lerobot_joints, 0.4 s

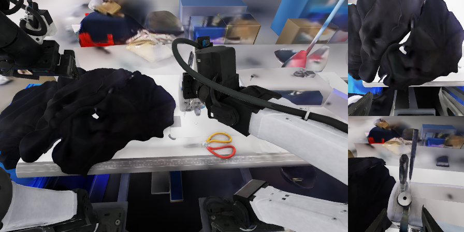R joints 31 60 44 -9 22 9, 332 -94 255, 92 11 -38, 12 -99 1, 45. L joints 11 78 98 -84 5 12, 278 262 310, 45 1 -89, -1 -100 -1, 92. Camera -80 -9 565, 64 -5 -76, -5 -100 2
{"right_j1.pos": 30.7, "right_j2.pos": 59.8, "right_j3.pos": 43.9, "right_j4.pos": -8.6, "right_j5.pos": 22.4, "right_j6.pos": 9.5, "right_grip.pos": 49, "left_j1.pos": 11.4, "left_j2.pos": 77.8, "left_j3.pos": 97.6, "left_j4.pos": -83.9, "left_j5.pos": 5.3, "left_j6.pos": 11.6, "left_grip.pos": 100}

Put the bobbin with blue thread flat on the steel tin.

{"right_j1.pos": 30.2, "right_j2.pos": 59.2, "right_j3.pos": 44.0, "right_j4.pos": -8.5, "right_j5.pos": 21.6, "right_j6.pos": 9.0, "right_grip.pos": 49, "left_j1.pos": 11.4, "left_j2.pos": 77.8, "left_j3.pos": 97.6, "left_j4.pos": -83.9, "left_j5.pos": 5.3, "left_j6.pos": 11.6, "left_grip.pos": 100}
